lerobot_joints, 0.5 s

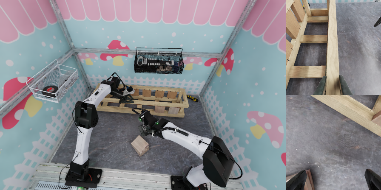R joints 49 87 62 -35 19 13, 283 -60 127, 54 14 -83, 47 -87 16, 93. L joints -11 132 125 -67 56 72, 458 71 175, -1 -84 -54, -100 2 -1, 19. Camera -105 -41 824, 70 4 -72, 7 -100 1
{"right_j1.pos": 48.9, "right_j2.pos": 87.1, "right_j3.pos": 62.0, "right_j4.pos": -35.2, "right_j5.pos": 18.7, "right_j6.pos": 13.1, "right_grip.pos": 99, "left_j1.pos": -11.1, "left_j2.pos": 131.8, "left_j3.pos": 124.9, "left_j4.pos": -66.6, "left_j5.pos": 56.1, "left_j6.pos": 71.7, "left_grip.pos": 20}

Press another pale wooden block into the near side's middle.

{"right_j1.pos": 56.6, "right_j2.pos": 98.7, "right_j3.pos": 81.4, "right_j4.pos": -64.8, "right_j5.pos": 8.4, "right_j6.pos": 13.9, "right_grip.pos": 100, "left_j1.pos": -11.1, "left_j2.pos": 131.8, "left_j3.pos": 124.8, "left_j4.pos": -66.1, "left_j5.pos": 56.1, "left_j6.pos": 71.2, "left_grip.pos": 0}
